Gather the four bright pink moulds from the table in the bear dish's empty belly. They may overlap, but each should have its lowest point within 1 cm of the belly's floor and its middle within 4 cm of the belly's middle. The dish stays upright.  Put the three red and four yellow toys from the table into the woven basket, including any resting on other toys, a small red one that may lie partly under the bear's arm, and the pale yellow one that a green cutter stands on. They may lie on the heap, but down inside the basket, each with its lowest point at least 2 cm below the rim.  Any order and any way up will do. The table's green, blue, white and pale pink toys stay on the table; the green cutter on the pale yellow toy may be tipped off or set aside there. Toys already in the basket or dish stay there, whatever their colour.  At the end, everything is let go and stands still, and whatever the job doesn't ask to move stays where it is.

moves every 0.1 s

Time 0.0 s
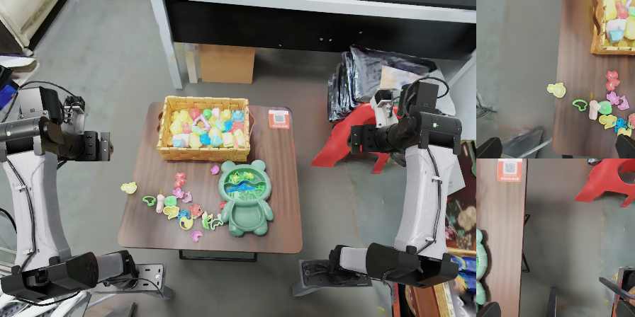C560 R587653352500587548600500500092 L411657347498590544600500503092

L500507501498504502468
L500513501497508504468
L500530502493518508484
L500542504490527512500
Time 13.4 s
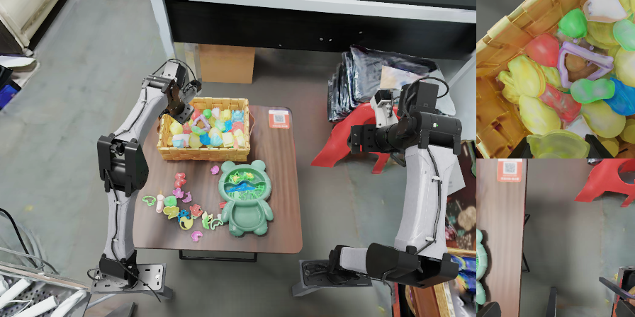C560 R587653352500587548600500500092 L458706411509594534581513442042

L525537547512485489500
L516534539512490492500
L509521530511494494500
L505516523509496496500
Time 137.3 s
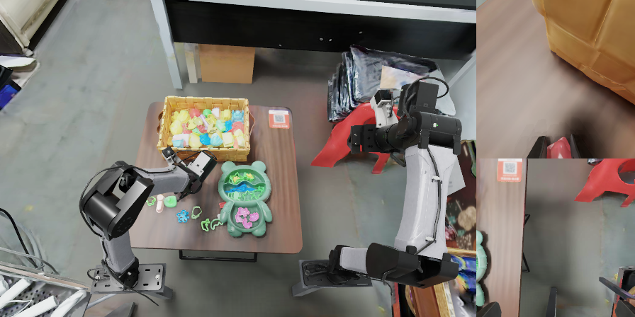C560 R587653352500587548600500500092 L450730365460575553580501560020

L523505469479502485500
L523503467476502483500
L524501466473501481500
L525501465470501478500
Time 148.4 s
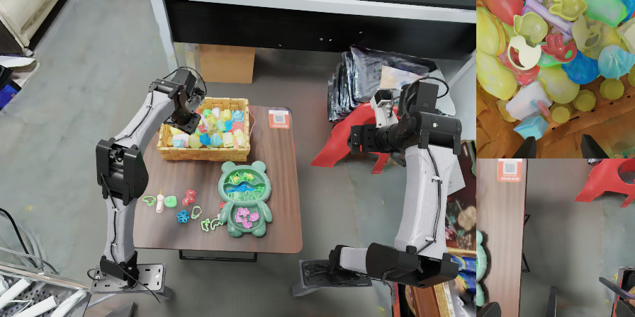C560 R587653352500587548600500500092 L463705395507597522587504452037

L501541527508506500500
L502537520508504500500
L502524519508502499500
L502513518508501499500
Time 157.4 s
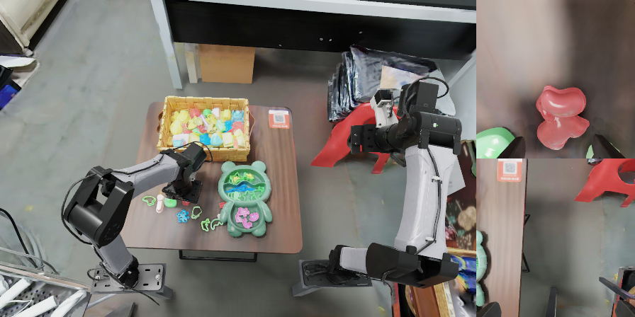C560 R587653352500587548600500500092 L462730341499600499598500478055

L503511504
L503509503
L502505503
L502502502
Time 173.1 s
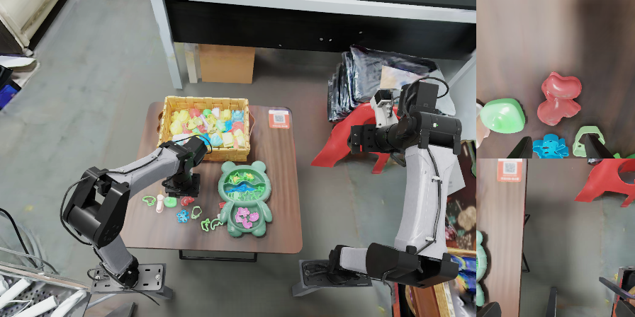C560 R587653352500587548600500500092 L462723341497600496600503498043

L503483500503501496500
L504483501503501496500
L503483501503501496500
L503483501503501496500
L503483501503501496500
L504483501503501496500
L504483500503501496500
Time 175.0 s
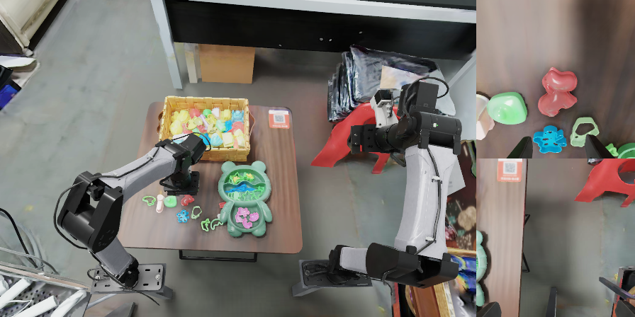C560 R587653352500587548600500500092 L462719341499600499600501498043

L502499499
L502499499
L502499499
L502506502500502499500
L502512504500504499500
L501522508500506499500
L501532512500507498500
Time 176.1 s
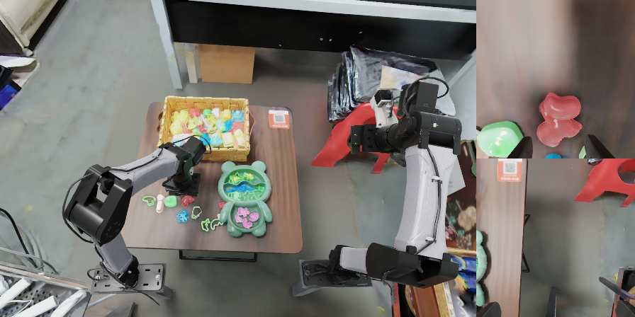C560 R587653352500587548600500500092 L462726344499600500600501492043

L501522502
L500519501
L499518499
L499517498
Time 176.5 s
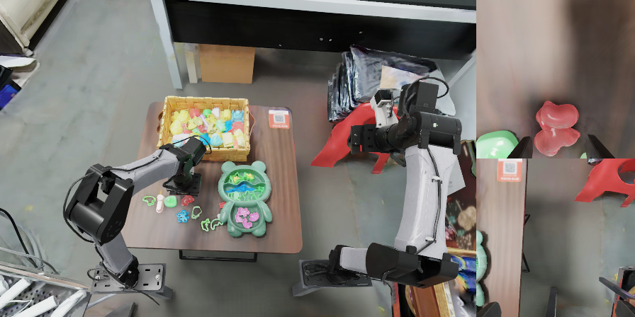C560 R587653352500587548600500500092 L463727345500600502600500491043

L498517497497501501500
L498517497497501501500
L498517497497501501500
L499516497497501500500
L499516497497501500500
L499516497497501500500
L498516497497501500500
L498516497497501500500
L498516497497500500500
L499516497497500500500
L499516497497500500500
L499516497497500500500
L499516497497500500500
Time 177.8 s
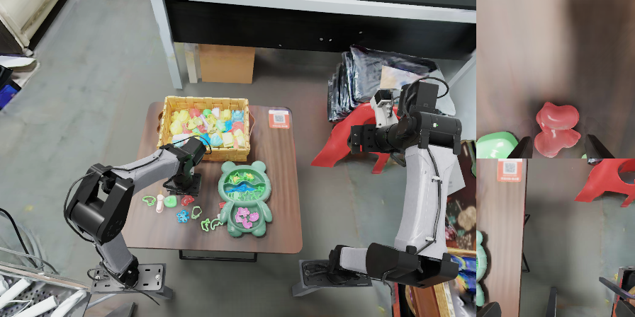C560 R587653352500587548600500500092 L462728345500600501600500491043

L499516497497500500500
L498514496
L499508497
L500503500
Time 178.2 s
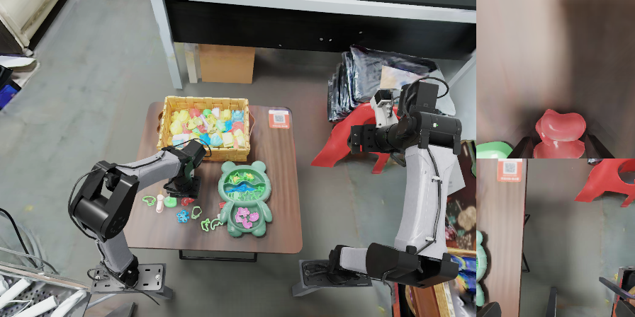C560 R587653352500587548600500500092 L462731344500600499600500491043

hold
hold
hold
hold
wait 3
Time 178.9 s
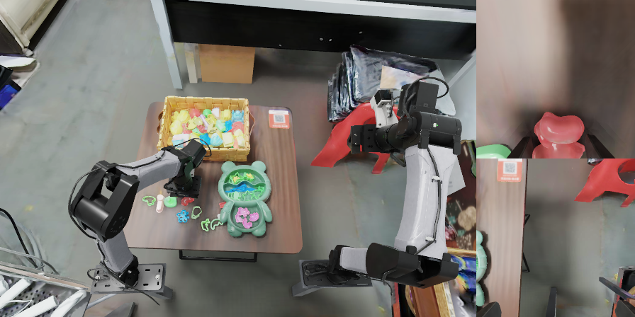C560 R587653352500587548600500500092 L462732345500600499600500491043

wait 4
L500500500500500500490
hold
L500500500500500501490
L500500500500500501491
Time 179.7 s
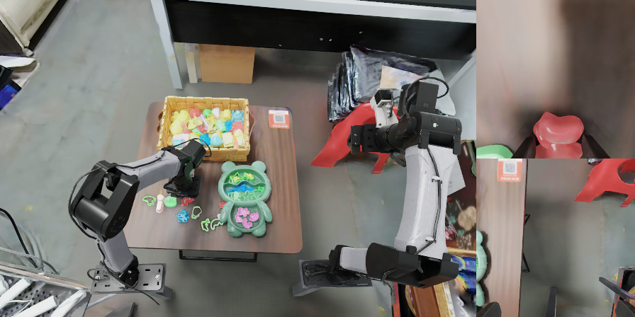C560 R587653352500587548600500500092 L462732344500600499600500491038

L500500500500500501491
hold
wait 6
L500501499500495501507
L500501499500490501500
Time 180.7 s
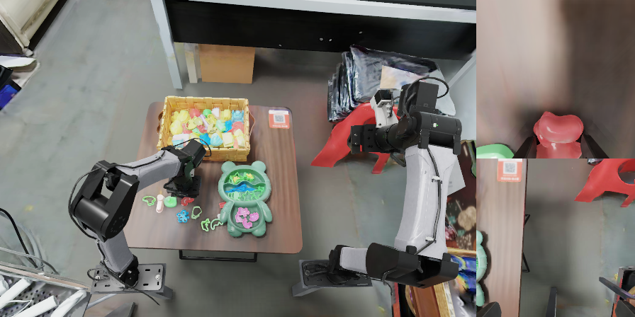C560 R587653352500587548600500500092 L462731345500600499600500491037

L499501500500477501500
L499501501500466501500
L497501503500455501500
L496501504500448501500
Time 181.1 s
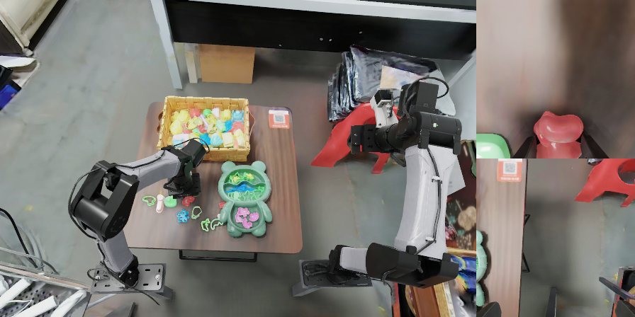C560 R587653352500587548600500500092 L462731345501600499598500519036

L493501508500444501500
L491501511500441501500
L485502518499441501500
L480502524499442502500
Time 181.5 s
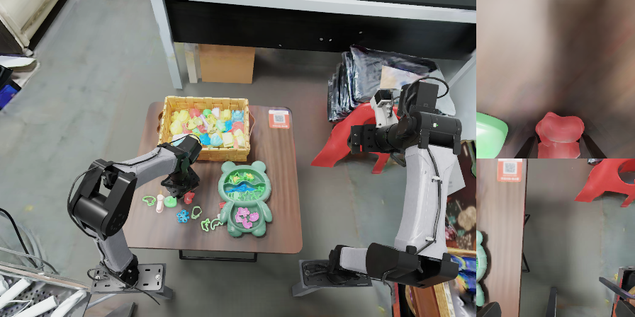C560 R587653352500587548600500500092 L460731348503600498575498566034

L474503526499448503500
L470503523499455504500
L467502518499463504507
L465502515499469505500
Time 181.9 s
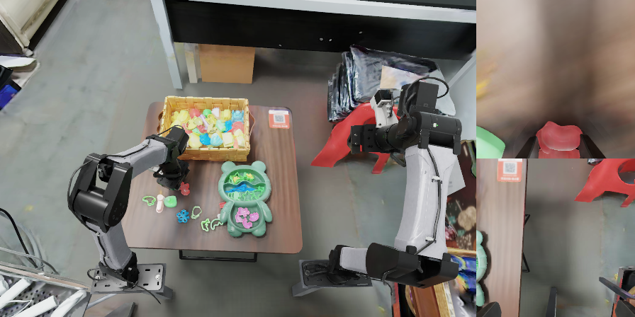C560 R587653352500587548600500500092 L452731355506600499542499591033

L462502512499476505500
L461502511499481505507
L461501510499486505500
L461499509500489505500
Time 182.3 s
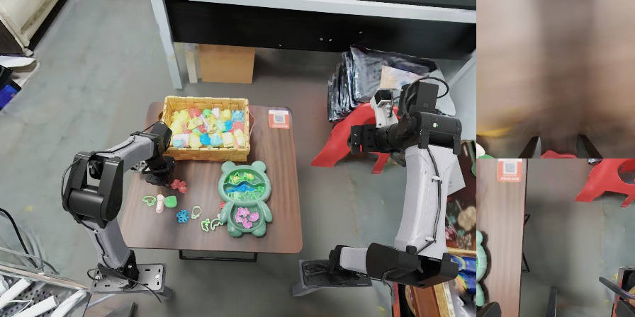C560 R587653352500587548600500500092 L441732359506600499523500597030

L461499507500492505500
L461499506500494505500
L460499504499497505500
L461499503499498505500
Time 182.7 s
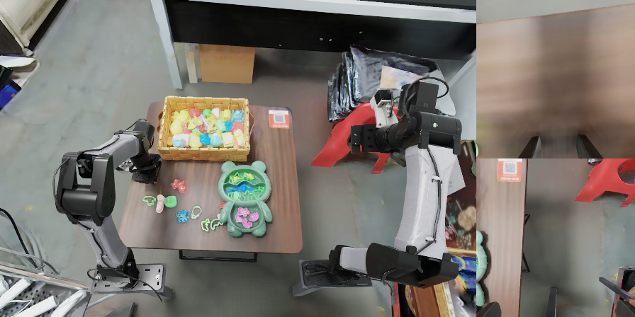C560 R587653352500587548600500500092 L430732360506600500515499599030

L462499501499499505500
L463499500499500505500
L467499498499501505500
L470499498499502505500
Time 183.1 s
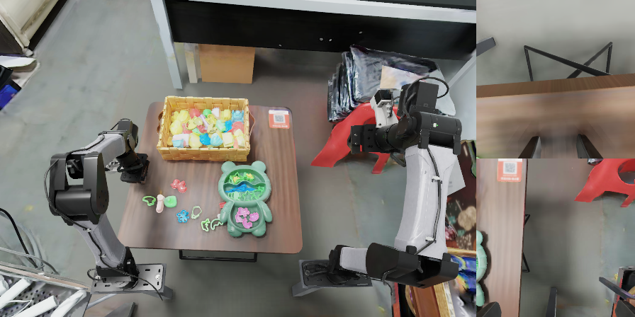C560 R587653352500587548600500500092 L419732361505600500512499599030

L476499498499502505500
L480499498499502505500
L485499498499502504500
L488499498499502504500
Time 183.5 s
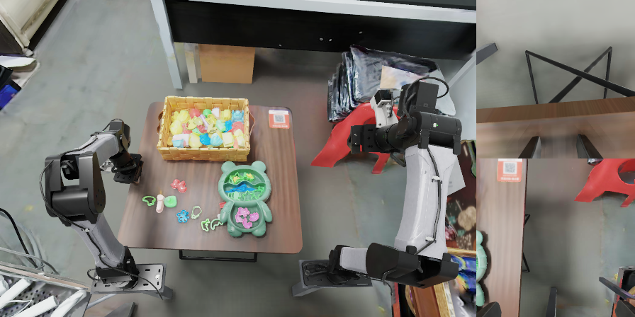C560 R587653352500587548600500500092 L415732360505600500513499599030

L492499498499501504500
L494499498498501504500
L494499498498501504500
L494499499499501504500
L494499499499501504500
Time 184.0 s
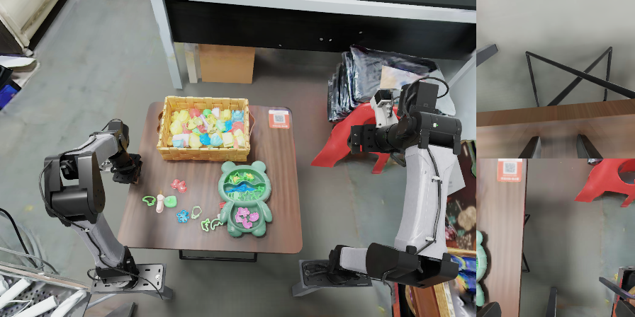C560 R587653352500587548600500500092 L414732360505600500514499599030

L494499498498500504500
L494499499498500504500
L494499499499500504500
L495499499499500504500
L494499498498500504500
L494499499499500504500
L494499499499500504500
L495499498498500504500
L494499499498500504500
L494499499499500504500
L494499498499500504500
L494499498498500504500
L494499499498500504500
L494499499499500504500
L494499499499500504500
L494499498498500504500
L494499498498500504500
L494499499499500504500
L494499498498500504500
L494499498498500504500
L494492499499500504500
L494484499499500504500
L497465498498500504500
L501446498499500504500
L520436495500500504500
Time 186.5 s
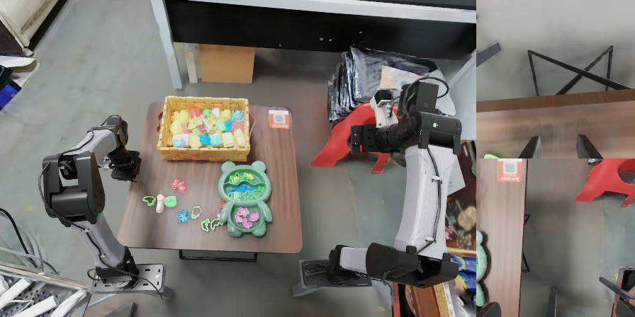C560 R587653352500587548600500500092 L415726361505600500514500599030

L538434488500499504500
L558447481499498504500
L566460478498495504500
L566475477497492504500
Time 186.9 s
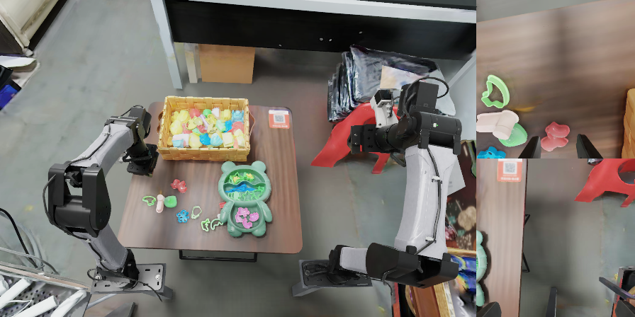C560 R587653352500587548600500500092 L435714358504600499519500598030

L565481480499490504500
L562493484501489504500
L560504486501489504500
L545523491501489504500
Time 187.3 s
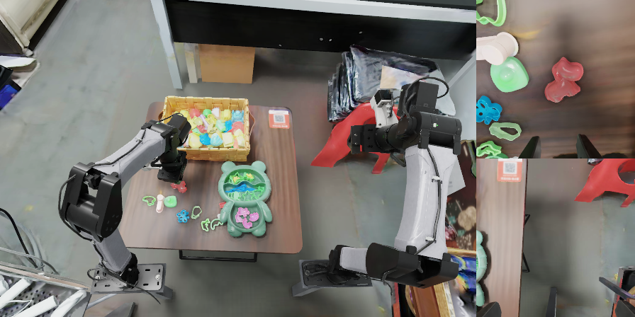C560 R587653352500587548600500500092 L457715352504600497518503598030

L532540498502490503500
L514544503503491503500
L504541505503493502500
L502526508505495502500
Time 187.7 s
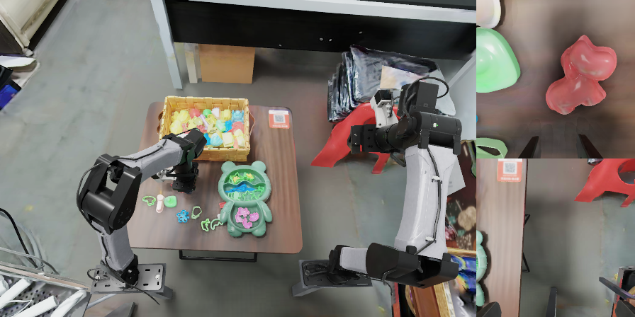C560 R587653352500587548600500500092 L463729350502600494513505599030

L502514509505496501500
L501505508505496502500
L499501505503497502500
L497501502502497503500
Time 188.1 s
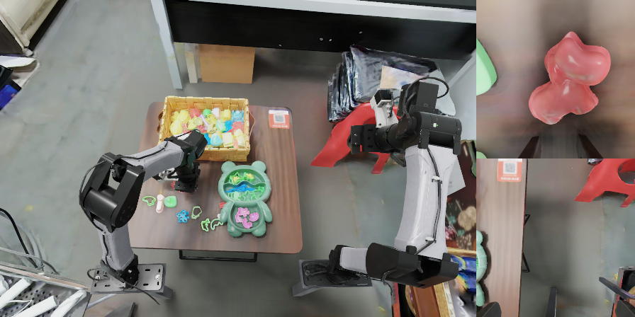C560 R587653352500587548600500500092 L464731352504600498512502599030

L496501500501497504500
L496501499501498504500
L496500499501498504500
L495501499501498504500
L495500499501498504500
L495500500501498504500
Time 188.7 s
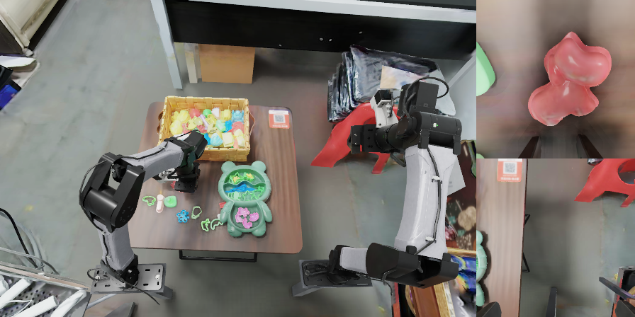C560 R587653352500587548600500500092 L464731352504600498511501599030

L496499500501498504500
L496499500501498504500
L496499500501498504500
L496499500501498504500
L496499500501498504500
L497499500500498503500
L498499499
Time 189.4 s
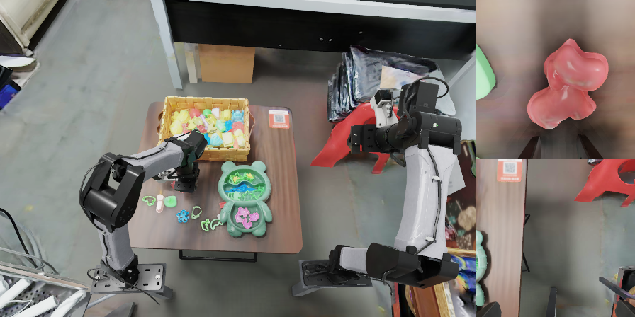C560 R587653352500587548600500500092 L463731352502600499510500600030

L499499498
L499499498
L499499498
L500499498
L500499498
L500499498
L500499498
L500499498
L500499498
L499499498
hold
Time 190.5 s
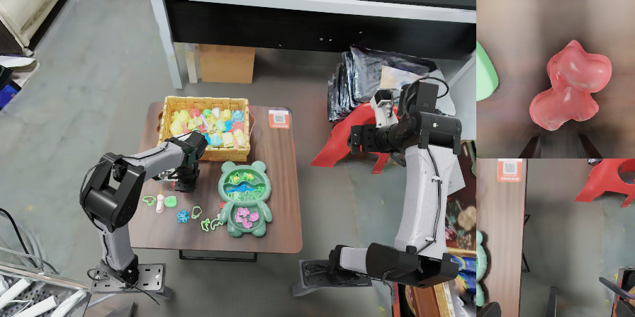C560 R587653352500587548600500500092 L463732352502600499509501600030

hold
hold
hold
L498499500
L497499501
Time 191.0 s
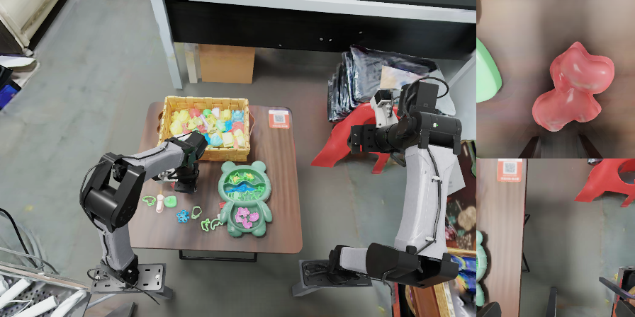C560 R587653352500587548600500500092 L463732352501600498509502600030

L492499501
L486499500
L480499501
L473499501
L468499503501500500500
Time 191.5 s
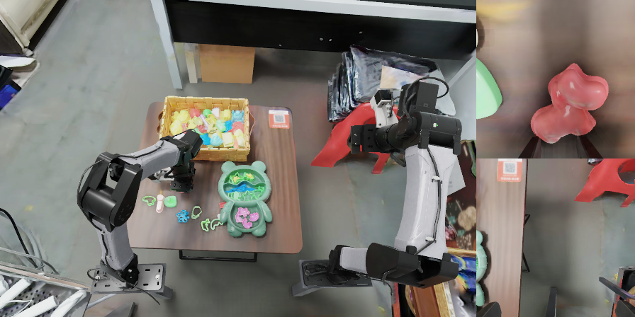C560 R587653352500587548600500500092 L459732353501600498507502600030

L466499504501499500500
L466499506501498500500
L466499506502498500500
L466499505502498500500
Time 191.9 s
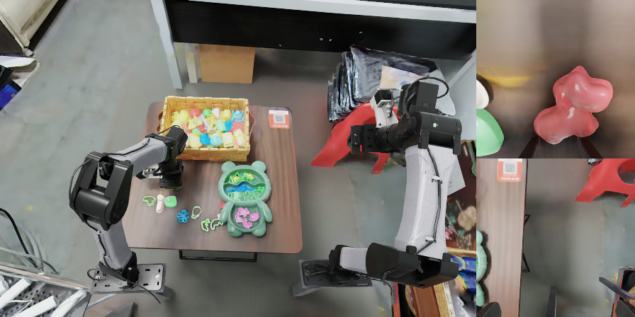C560 R587653352500587548600500500092 L449732355502600497502503600030

L466499505502497500500
L466499505502496500500
L466499505502496500500
L466499504502496501500
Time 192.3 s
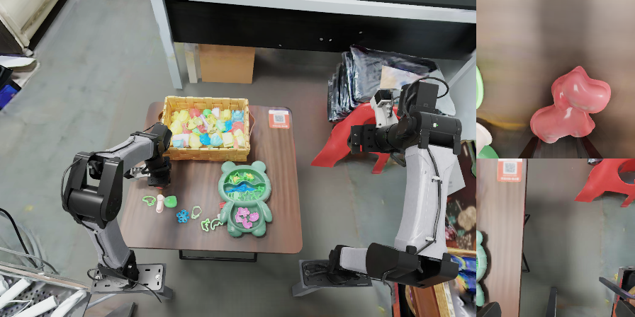C560 R587653352500587548600500500092 L439732357502600497494503600030

L467499503502495501500
L468499502502496500500
L469499501502497500500
L471499500502498500500
